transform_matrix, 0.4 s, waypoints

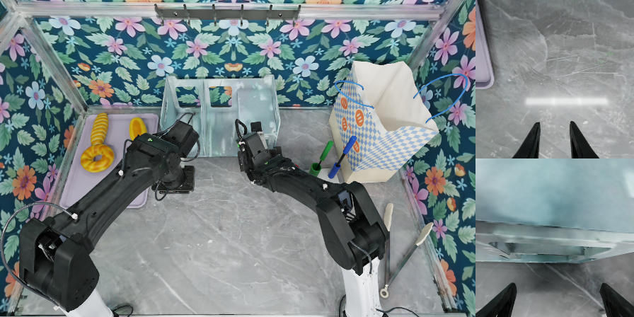R 495 -88 69, 72 -9 -69, 4 -99 16, 87. L 341 148 142, 17 1 -99, 1 -100 0, 30. Camera -5 -2 853, 53 -1 -85, 0 -100 1
right matrix: 0.697 0.036 0.717 0.495 0.141 -0.986 -0.088 -0.088 0.703 0.163 -0.692 0.069; gripper: 0.087
left matrix: 0.985 0.006 0.171 0.341 0.005 -1.000 0.006 0.148 0.171 -0.005 -0.985 0.142; gripper: 0.030

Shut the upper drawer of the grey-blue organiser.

right matrix: 0.638 0.030 0.769 0.462 0.104 -0.993 -0.048 -0.082 0.763 0.111 -0.637 0.128
left matrix: 0.985 0.006 0.171 0.341 0.005 -1.000 0.007 0.148 0.171 -0.006 -0.985 0.142
